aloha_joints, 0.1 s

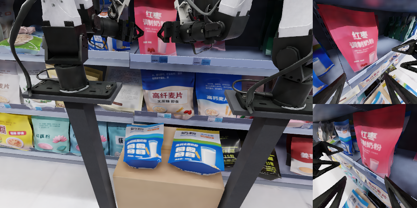R joints 43 106 24 67 3 8, 316 31 138, 74 62 -25, 61 -78 -11, 83. L joints 6 94 10 66 42 11, 325 171 143, 78 -59 -23, -60 -80 2, 83. Camera -362 3 282, 83 9 -56, 12 -99 1
[0.102, 1.635, 0.172, 1.151, 0.734, 0.193, 0.90, 0.744, 1.844, 0.420, 1.167, 0.056, 0.131, 0.91]

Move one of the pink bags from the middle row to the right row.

[0.073, 1.716, 0.204, 1.190, 0.690, 0.136, 0.90, 0.699, 1.872, 0.440, 1.183, 0.081, 0.074, 0.91]
